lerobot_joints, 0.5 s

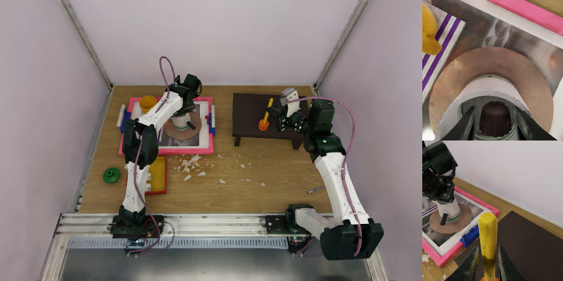R joints 3 60 59 -20 -34 -12, 330 -193 323, 75 59 -30, 62 -78 0, 10. L joints -24 126 113 -58 -23 -48, 486 157 116, 44 22 -87, 47 -88 1, 24. Camera -173 16 950, 51 0 -86, 0 -100 0
{"right_j1.pos": 3.1, "right_j2.pos": 60.4, "right_j3.pos": 59.3, "right_j4.pos": -19.9, "right_j5.pos": -33.8, "right_j6.pos": -12.4, "right_grip.pos": 11, "left_j1.pos": -24.4, "left_j2.pos": 126.0, "left_j3.pos": 113.4, "left_j4.pos": -57.7, "left_j5.pos": -22.8, "left_j6.pos": -48.1, "left_grip.pos": 27}

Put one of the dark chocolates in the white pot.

{"right_j1.pos": 3.1, "right_j2.pos": 60.4, "right_j3.pos": 59.3, "right_j4.pos": -19.9, "right_j5.pos": -33.8, "right_j6.pos": -12.4, "right_grip.pos": 0, "left_j1.pos": -23.6, "left_j2.pos": 126.1, "left_j3.pos": 111.5, "left_j4.pos": -55.7, "left_j5.pos": -21.7, "left_j6.pos": -47.0, "left_grip.pos": 36}
